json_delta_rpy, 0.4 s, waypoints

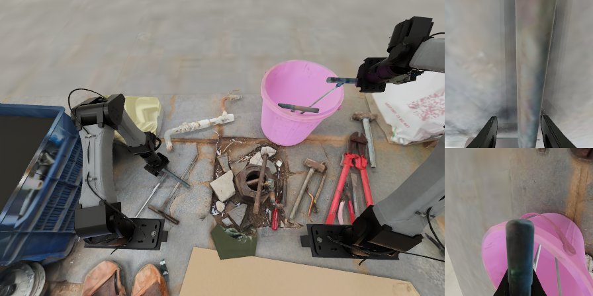R 506 -441 399, 56 -14 -82, -82 5 -57, 18. L 303 366 17, -5 -3 -100, 85 -53 -2, 48. Camera -13 10 863, 47 5 -88, 3 -100 -4

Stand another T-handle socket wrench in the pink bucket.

{"right": {"position": {"x": -18.0, "y": -2.6, "z": -56.8}, "rotation": {"roll": 6.4, "pitch": 5.1, "yaw": -4.8}, "grip": 0.00}, "left": {"position": {"x": 4.6, "y": -1.2, "z": -1.1}, "rotation": {"roll": 0.1, "pitch": -0.8, "yaw": 0.1}, "grip": 0.53}}
